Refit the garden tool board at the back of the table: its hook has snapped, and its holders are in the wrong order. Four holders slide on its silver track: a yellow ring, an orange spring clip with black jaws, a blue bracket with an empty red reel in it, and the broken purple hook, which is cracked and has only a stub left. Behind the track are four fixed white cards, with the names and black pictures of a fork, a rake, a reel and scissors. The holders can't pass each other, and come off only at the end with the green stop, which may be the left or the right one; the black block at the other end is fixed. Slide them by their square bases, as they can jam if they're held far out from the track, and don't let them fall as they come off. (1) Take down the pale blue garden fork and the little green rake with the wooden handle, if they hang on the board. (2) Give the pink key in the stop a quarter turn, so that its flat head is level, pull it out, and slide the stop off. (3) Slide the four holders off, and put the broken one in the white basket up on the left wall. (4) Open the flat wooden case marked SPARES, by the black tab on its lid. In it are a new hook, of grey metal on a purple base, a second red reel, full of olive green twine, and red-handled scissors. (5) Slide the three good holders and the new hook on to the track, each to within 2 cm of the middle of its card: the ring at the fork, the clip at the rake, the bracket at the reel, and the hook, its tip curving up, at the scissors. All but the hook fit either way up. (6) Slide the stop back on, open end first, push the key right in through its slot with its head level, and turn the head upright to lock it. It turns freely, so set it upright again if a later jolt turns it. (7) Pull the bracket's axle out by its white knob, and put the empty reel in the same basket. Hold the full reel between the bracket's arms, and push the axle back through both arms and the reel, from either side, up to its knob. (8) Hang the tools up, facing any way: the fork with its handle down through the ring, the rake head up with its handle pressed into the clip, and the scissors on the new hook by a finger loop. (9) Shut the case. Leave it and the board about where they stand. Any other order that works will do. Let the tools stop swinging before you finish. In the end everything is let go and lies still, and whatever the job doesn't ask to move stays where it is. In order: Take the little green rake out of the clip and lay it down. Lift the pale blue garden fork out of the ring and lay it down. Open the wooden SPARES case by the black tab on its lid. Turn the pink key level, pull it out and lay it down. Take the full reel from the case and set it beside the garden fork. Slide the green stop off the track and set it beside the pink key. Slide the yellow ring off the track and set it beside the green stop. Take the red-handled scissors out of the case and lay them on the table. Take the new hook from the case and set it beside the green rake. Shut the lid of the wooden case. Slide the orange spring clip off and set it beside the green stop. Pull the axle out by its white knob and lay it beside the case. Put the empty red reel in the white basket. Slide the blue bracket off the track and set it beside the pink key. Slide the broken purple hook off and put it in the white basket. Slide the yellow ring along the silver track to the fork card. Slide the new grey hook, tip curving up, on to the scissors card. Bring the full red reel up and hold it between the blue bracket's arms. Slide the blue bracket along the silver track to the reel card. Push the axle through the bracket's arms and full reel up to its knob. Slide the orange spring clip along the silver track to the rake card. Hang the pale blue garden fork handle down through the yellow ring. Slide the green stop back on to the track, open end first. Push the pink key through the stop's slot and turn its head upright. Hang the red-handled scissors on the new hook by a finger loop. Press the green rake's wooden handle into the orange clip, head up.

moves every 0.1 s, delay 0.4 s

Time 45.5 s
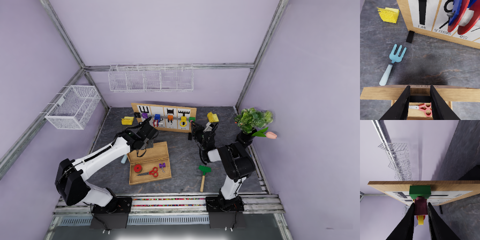C551 R513676386458505590500600494023 L445687353486584552598504519036

L508506494497502497500
L507506495497502497500
L504504496
L501502498
L499500499
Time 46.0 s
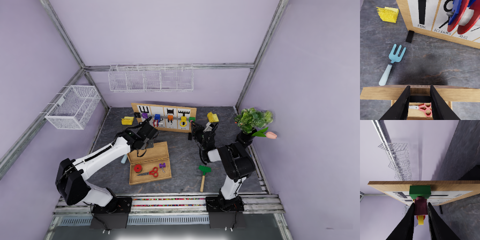C551 R513676386458505590500600494023 L446688353487585551598504519036

hold
hold
hold
hold
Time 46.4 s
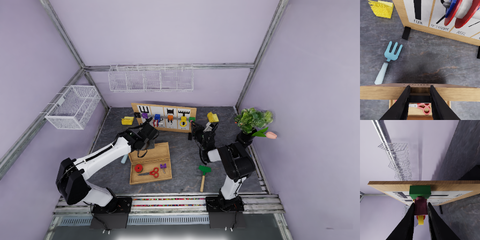C551 R513676386458505590500600494023 L448689352490586549599502517036

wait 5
R500500500499500492500
R500499500498500484500
R499498501497500477500
R499498502496500474500
R499499502497500472500
R499499502497500471500
R498499503497500471500
R499499503497501471500
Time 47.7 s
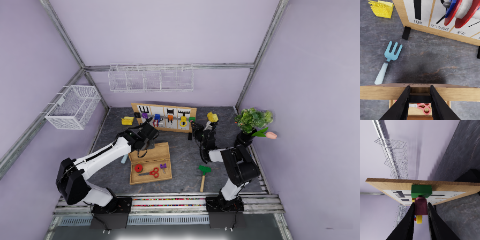C551 R513676386459513590513599492023 L448689352490586549599502517036

R499499503497501470500
R500499503497501470500
R500499502497500470500
R500499502497500471500
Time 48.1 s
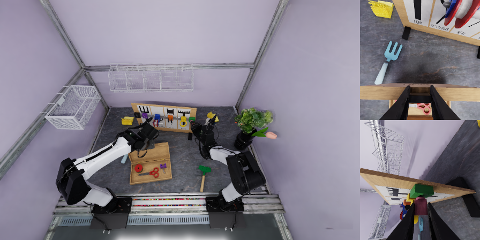C551 R512677386464527589540591488023 L448689352490586549599502517036

R500499502497500471500
R500499502496500471500
R500499502496501471500
R500499502496501471500
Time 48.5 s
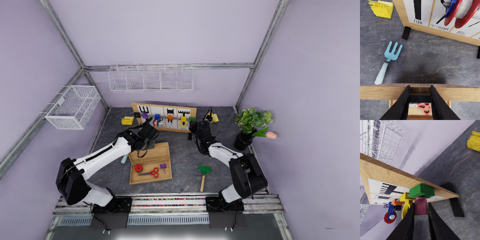C551 R512679386474539588564576485023 L448689352490586549599502517036

R500500503497501471500
R500500504497500471500
R500500504497500471500
R500500504497501471500
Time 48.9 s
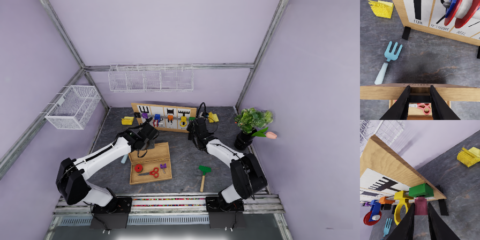C551 R513680386486548586582554483023 L448689352490586549599502517036

R500500504497501471500
R500500504497501471500
R500501504498501479500
R500503504499501488500
